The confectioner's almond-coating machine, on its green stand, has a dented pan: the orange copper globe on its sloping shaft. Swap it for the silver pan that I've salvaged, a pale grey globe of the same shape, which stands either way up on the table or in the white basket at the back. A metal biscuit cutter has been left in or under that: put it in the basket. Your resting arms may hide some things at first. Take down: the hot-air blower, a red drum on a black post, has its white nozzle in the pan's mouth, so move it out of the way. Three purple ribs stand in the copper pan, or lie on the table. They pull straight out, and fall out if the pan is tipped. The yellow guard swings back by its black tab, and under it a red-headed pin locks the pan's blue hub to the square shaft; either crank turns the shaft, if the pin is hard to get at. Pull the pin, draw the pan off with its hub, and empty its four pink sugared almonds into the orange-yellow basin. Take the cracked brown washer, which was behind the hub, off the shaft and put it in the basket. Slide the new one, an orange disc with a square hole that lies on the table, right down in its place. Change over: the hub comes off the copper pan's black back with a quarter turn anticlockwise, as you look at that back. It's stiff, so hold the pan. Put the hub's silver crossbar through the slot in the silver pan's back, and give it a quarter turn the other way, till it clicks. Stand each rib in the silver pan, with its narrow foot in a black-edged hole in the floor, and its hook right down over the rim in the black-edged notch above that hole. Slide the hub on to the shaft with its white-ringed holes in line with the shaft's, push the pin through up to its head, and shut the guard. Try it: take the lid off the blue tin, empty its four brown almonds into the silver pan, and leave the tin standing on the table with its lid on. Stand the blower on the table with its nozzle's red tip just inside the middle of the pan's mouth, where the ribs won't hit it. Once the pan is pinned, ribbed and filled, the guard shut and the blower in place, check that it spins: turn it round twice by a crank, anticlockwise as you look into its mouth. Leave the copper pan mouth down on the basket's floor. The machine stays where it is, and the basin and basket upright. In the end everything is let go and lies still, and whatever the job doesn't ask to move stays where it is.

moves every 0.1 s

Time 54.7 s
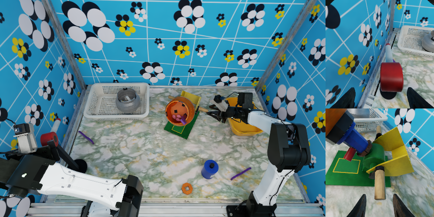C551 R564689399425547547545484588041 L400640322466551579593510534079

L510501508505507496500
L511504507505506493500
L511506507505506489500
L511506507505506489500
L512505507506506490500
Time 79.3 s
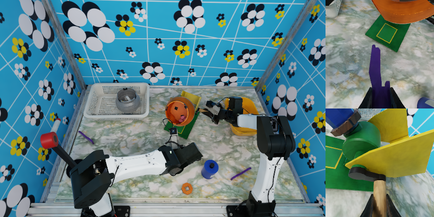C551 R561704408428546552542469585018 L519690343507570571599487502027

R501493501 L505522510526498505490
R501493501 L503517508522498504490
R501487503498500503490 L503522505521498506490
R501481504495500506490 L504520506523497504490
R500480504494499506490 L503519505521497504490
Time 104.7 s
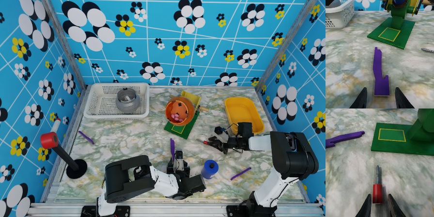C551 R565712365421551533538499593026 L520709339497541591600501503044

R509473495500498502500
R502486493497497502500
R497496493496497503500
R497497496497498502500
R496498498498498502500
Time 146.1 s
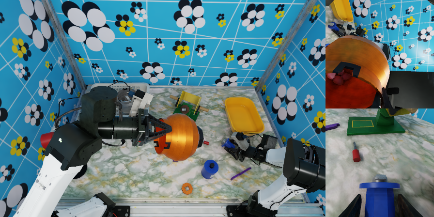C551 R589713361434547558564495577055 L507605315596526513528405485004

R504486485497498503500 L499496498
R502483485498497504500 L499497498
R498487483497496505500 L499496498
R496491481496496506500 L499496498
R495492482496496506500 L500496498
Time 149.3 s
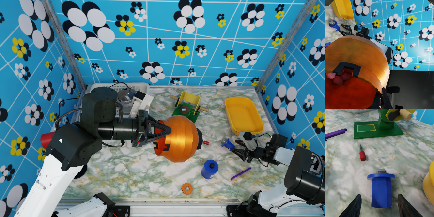C551 R593706356432547556563498578055 L507606315595527512529405486004

R496502495 L500498500
R497502495 L500498500
R497502496 L500498500
R497502496 L500498500
R497502496 L500498500
R497502496 L500498500
R497502496
R497502496
R498502496
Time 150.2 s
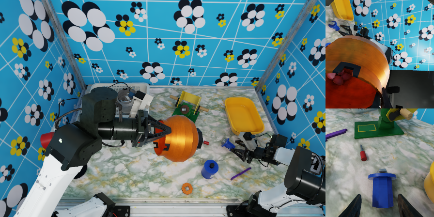C551 R593706356432548555563499578055 L507606315596527512529405485004

R498502496
R498502496
R485490487496500508500
R472478479492501515500
R459458471487503525506
R450444470484504531506
R448439469479504535509
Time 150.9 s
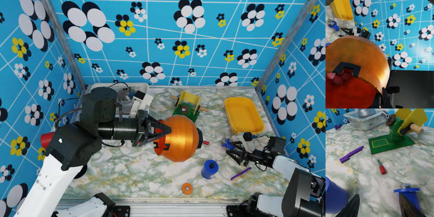C551 R580694347423537553561518577062 L507606315596527512528405485004

R449440469475503538506
R454442469472501538509
R458442469470500538507
R462441470469499537510
R465439471469499537506
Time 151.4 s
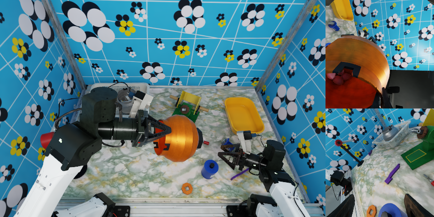C551 R561673333410515542542562567076 L507606315596527512528405485004

R467437471469498538509
R469434472470499539506
R473431475472499540506
R478430479473500541500
R484426485475502542500
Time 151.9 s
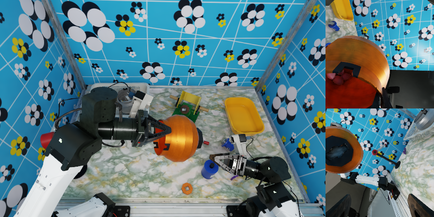C551 R546654317404490526502590543085 L507606315596527512528405485004

R487423490477503542500
R488428500482506537500
R488430510486509532500
R490439521493513524500
R492447524499514518500
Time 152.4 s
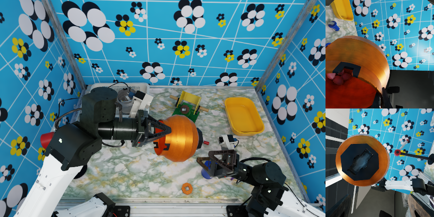C551 R534640313408472526476595517085 L507606315596527512528405485004

R502456520503513515500
R509461512505510513500
R513466505506508512500
R512468502506506511500
R512470502505506511500
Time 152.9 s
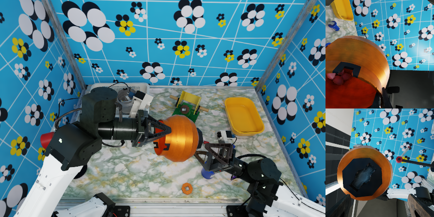C551 R532637317410470532474595517085 L507606315596527512528405485004

R511471502504506510500
R511473502503505510500
R511473502503505509500
R511473501504505509500
R511473501504505509500
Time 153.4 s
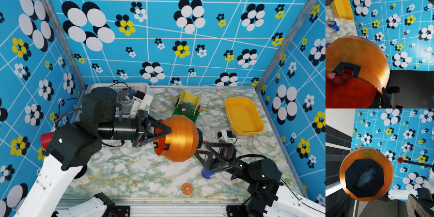C551 R532637317411469533473595517085 L507606315596527512528405485004

R510474502504505508500
R509475501504504508500
R509475501504504508500
R509476501504504508500
R509476501504504508500
R510476501504504508500
R510475501504504508500
R510475501504504508500
R509476501504504508500
R509476501504504508500
R509476501505504508500
R510475501505504508500
R510475501505504508500
R509475500505504508500
R509475500505504508500
R509475500505504508500
R510475500505504508500
R510475501505504508500
R510475501505504508500
R509475500505504508500
R509475499505504508500
R509475500505504508500
R510475501505504508500
R510476501505504508500
R510475500505504508500
R509475500505504508500
R509475500505504508500
R509476501505504508500
R510475501505504508500
R510475500505504508500
R510474500505504508500
R509475500505504508500
R509476501505504508500
R509476500505504508500
R510475500505504508500
R510474500505504508500
R510475501505504508500
R509476501505504508500
R509476500505504508500
R509475500505504508500
R510475500505504508500
R510475501505504508500
R510475501505504508500
R509475500505504508500
R509475500505504508500
R509475500505504508500
R510475501505504508500
R510475500505504508500
R510475500505504508500
R509475500505504508500
R509476501505504508500
R509463504507507512500
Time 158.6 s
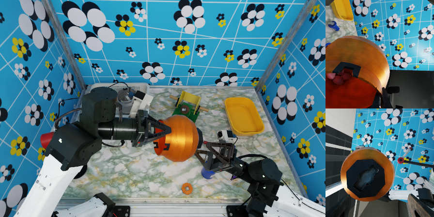C551 R533636317411468533472595517085 L507606315596527512528405485004

R510449507510509517500
R506448509509510517500
R502454510508509515500
R500461510507508513500
R500464510507508512500
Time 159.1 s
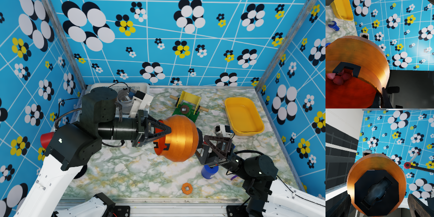C551 R528630321415462536467592520085 L507606315596527512528405485004

R504466507507507511500
R509468503507506511500
R513469500506506510500
R512471500506505510500
R511473500505505509500
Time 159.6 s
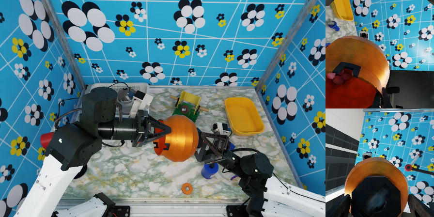C551 R527629322416460537466592521085 L507606315596527512529405485004

R509478500505504507500
R507482500504503506500
R506485499503503505500
R505488499503502504500
R504490500502502503500
R503493500501502502500
R502495500501501501500
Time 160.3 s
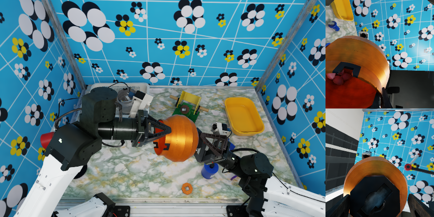C551 R526629322415462536467592520085 L507606315596527512529405485004

R503494500
R504492500502502503460
R505491500502503503460
R504494502501503502460 L501497500
R503495502501503502460 L501497500
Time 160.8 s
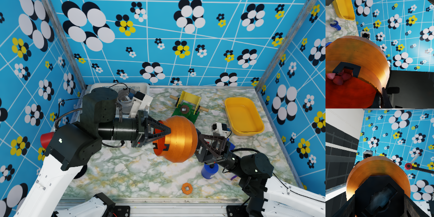C551 R526629322415461535466592521066 L507607315595528512530405486004

R503495502501503502460 L501497500
R503495502501503502460 L501497500
R504495502501503502490 L501497500
R503495502501503502490 L501497500
R503495502501503502490 L501497500
R503495502501502502490 L501497500
R503495502501502502490 L501497500
R503495502501502502490 L501497500
R503495502501503502490 L501497500
R503495502501503502490 L501497500
R503495502501502502490 L501497500
R503495501501502502490 L501497500
R503495501501502502490 L501497500
R503495501501502502490 L501497500
R503495501501502502490 L501497500
R503495502501502502490 L501497500
R503495501501502502490 L501497501
R503495501 L500497501
R503495501 L500498501
R503496501 L500498500
R503496501 L501498500
R503496501 L501498500
R503495501 L501498500
R503496501 L501498500
R503496501 L500498500
R503496501 L500498501
R503496501 L500498501
R503496501 L501498500
R503496501 L501498500
R507490503501504504490 L501497501501499499526
R511484505502506507490 L501497502501499499526
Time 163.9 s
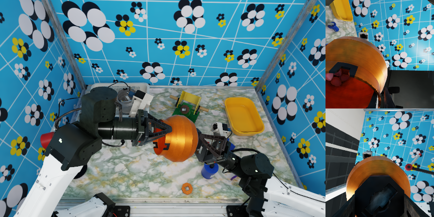C551 R527628322416460537466591522066 L507604315596525513527405482020

R516471501505506511490 L500500501500498500518
R521457496508505515490 L498510500495498504500
R521454493509503516490 L497515499493498505500
R524448489510502518490 L497520499491498507500
R527441486512502521490 L497525500489498508500
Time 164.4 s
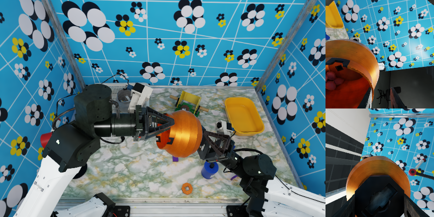C551 R529625323420455540462589525066 L508598315598517514520406473029

R526444486512501520490 L485522499488497509500
R524446486511501519490 L474519498488497510500
R523448486511500517490 L465521496486497511500
R522449485511500517490 L463531494482499513500
R521449484511499517490 L477544496477501514500
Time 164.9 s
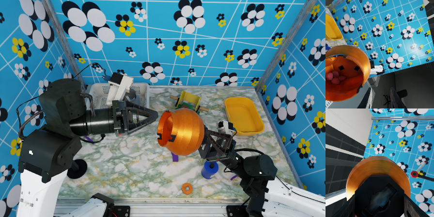C551 R530624324422454541461589526066 L497588314597511520518410461029

R521449484511499517490 L490548495474503512500
R531460487512500515490 L500552499470503511500
R541470490512501512490 L500549504471500510500
R541474489512500511490 L500545506472498510500
R542481492511503510490 L499543506474497509500
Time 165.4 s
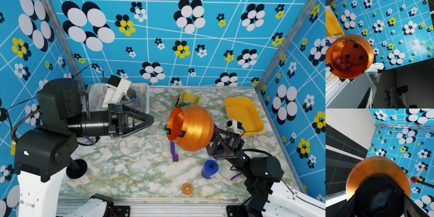C551 R539624326426451545462587531066 L495589311598514516520410461029

R538487494510504507490 L499542506474497509500
R540492496510505506490 L499542506474497509500
R543492500510509505490 L499542506474497509500
R542490500511510505490 L499542507474497509500
R539489498511509504490 L499542507474497509500
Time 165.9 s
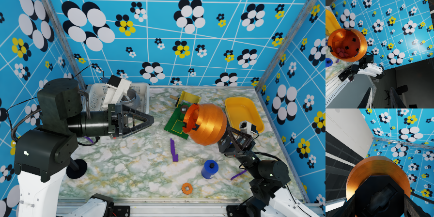C551 R554633334433454558471588536066 L495589311598514516520410460029

R534488497511508503490 L499542507474496509500
R530485495512507503490 L499542507474496509500
R526484494512507502490 L499542508474496509500
R525484495513507501490 L499542508474496509500
R526481495514508501490 L499542508474496509500
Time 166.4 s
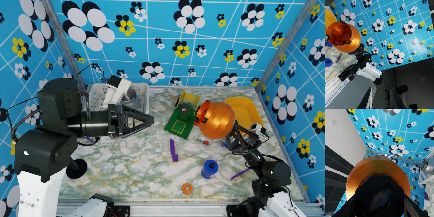C551 R566641341442460571481591536066 L495589311598514515519410460029

R526479495514508500490 L499542508474496509500
R525478494515508499490 L499542508474496509500
R524478494516509498490 L498540506475496509500
R527480497515510497490 L498534503478497508500
R530482499514512496490 L497527498481498507500
